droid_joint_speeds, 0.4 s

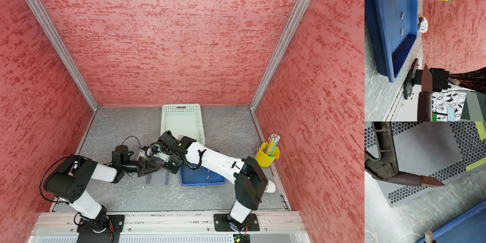R joints 53 96 79 -57 0 -11, 220 -9 131, 17 23 -96, 89 -44 5, 4. L joints -18 95 22 46 73 -65, 218 65 103, -5 -99 -14, 2 -14 99, 10. Camera -133 -58 888, 64 -1 -77, -1 -100 0

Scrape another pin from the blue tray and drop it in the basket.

[0.01, 0.05, -0.02, 0.07, 0.00, 0.18, 1.00, 0.00, 0.00, 0.00, 0.00, 0.00, 0.00, 1.00]
